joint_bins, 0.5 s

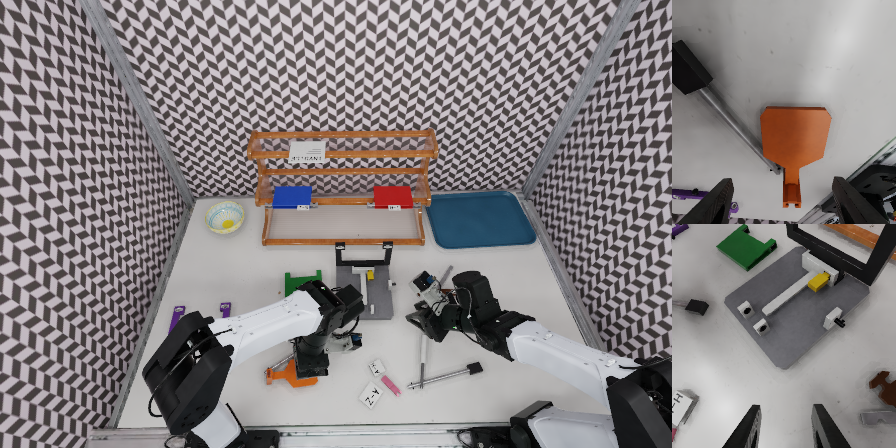R joints 25 73 30 -2 -22 -12, 267 -112 78, 43 61 -67, 74 -66 -13, 38. L joints -49 93 62 -71 -9 28, 166 153 68, -3 25 -97, -98 -19 -2, 73. Camera -104 64 875, 64 1 -77, -1 -100 -2

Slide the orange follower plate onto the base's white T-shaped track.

122 124 125 124 118 119 104 124 131 129 123 126 126 197
